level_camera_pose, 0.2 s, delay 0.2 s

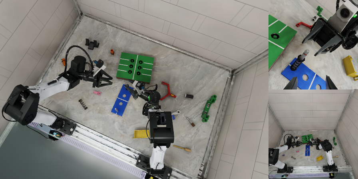R -36 887 272, -84 -2 55, -55 -1 -84, 38. L -133 858 282, 95 31 -10, 7 -48 -87, 38. Camera 1012, 0 97 26, 100 0 0
R491722318416498555445499416038 L467715320595531490507452413038

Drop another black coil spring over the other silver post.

R495721315415499553447500415038 L465721321590544496528436428039
